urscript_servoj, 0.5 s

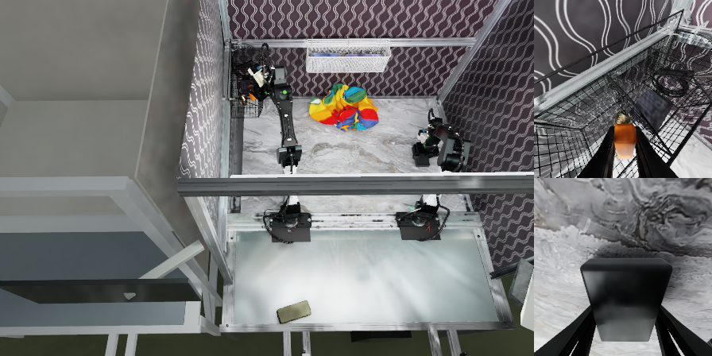R joints -13 113 76 -54 0 -15, 340 -388 18, -1 0 -100, 1 -100 0, 69. L joints 8 123 152 -67 -39 -21, 488 478 378, 48 72 -50, 79 -61 -11, 22. Camera -588 419 1592, 46 0 -89, -1 -100 0
servoj([-0.2355, 1.9693, 1.3260, -0.9339, -0.0009, -0.2579]) # right
rq_move(69) # right
servoj([0.1366, 2.1514, 2.6524, -1.1731, -0.6886, -0.3683]) # left
rq_move(194) # left

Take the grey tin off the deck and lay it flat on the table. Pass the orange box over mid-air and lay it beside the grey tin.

rq_move(87) # right
servoj([0.0548, 1.9314, 2.5857, -1.1726, -0.5839, -0.3420]) # left
rq_move(221) # left
